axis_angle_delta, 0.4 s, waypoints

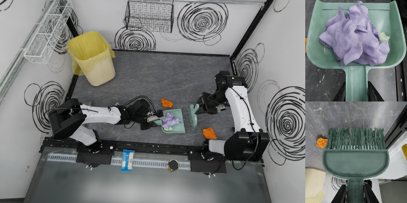R 172 -218 205, -6 51 -86, -99 -13 -1, 23. L 141 -17 77, 9 -69 -71, -99 -13 1, 26. Camera -198 -13 945, 48 2 -88, 6 -100 1

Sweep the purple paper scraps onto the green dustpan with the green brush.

right position: 6.3 -0.2 -0.7; rotation: -0.94 -0.23 0.26 25.6; gripper: 0.0
left position: 0.5 -0.2 -0.8; rotation: 0.98 -0.21 0.02 5.1; gripper: 0.0
